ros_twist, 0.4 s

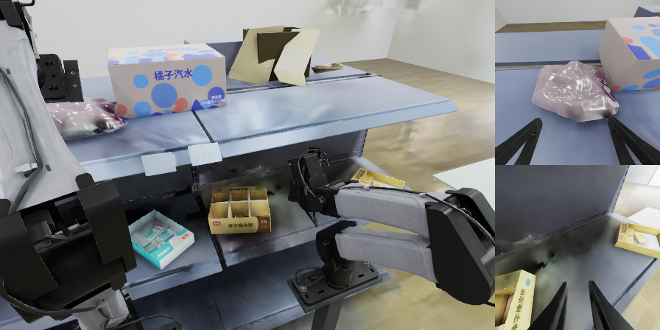R 234 -291 106, 74 -49 -45, -56 -83 -2, 31. L 271 268 433, 85 0 -52, -2 -100 -2, 92. Camera -312 118 583, 79 -32 -52, -37 -93 0

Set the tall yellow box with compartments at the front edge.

right_twist: {linear: {x: 0.002, y: 0.145, z: 0.027}, angular: {x: -0.06, y: 0.01, z: 0.36}}
right_gripper: {position: 0.032}
left_twist: {linear: {x: 0.000, y: 0.000, z: 0.000}, angular: {x: 0.00, y: 0.00, z: 0.00}}
left_gripper: {position: 0.092}
